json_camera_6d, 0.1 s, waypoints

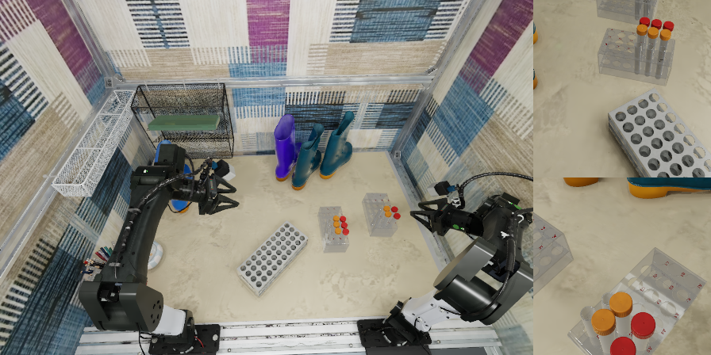R 472 100 787, -53 -17 83, 77 -50 40, 44. L -93 53 699, 84 17 51, 23 74 -63, 44. Camera 887, -1 -63 -78
{"right": {"position": [0.472, 0.100, 0.787], "rotation": [-0.346, -0.852, -0.393, 0.771, -0.497, 0.398], "gripper": 0.044}, "left": {"position": [-0.093, 0.053, 0.699], "rotation": [0.486, -0.646, -0.588, 0.229, 0.744, -0.628], "gripper": 0.044}}

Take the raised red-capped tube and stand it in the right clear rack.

{"done": true}
